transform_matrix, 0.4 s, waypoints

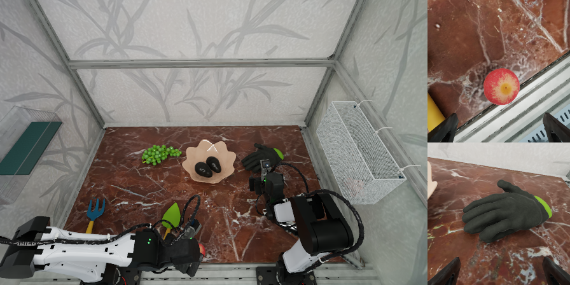R 380 -272 65, 89 -1 -45, 5 -99 13, 94. L 64 31 93, 27 -32 -91, -53 -84 13, 93. Camera -123 -59 886, 64 0 -76, 0 -100 -1
right matrix: 0.444 0.054 0.894 0.380 0.144 -0.990 -0.011 -0.272 0.884 0.133 -0.447 0.065; gripper: 0.094
left matrix: 0.803 -0.531 0.270 0.064 -0.447 -0.836 -0.318 0.031 0.395 0.135 -0.909 0.093; gripper: 0.093

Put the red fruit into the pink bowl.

right matrix: 0.443 0.054 0.895 0.380 0.143 -0.990 -0.012 -0.272 0.885 0.133 -0.446 0.065
left matrix: 0.800 -0.538 0.266 0.078 -0.455 -0.833 -0.315 0.008 0.391 0.131 -0.911 0.030; gripper: 0.094
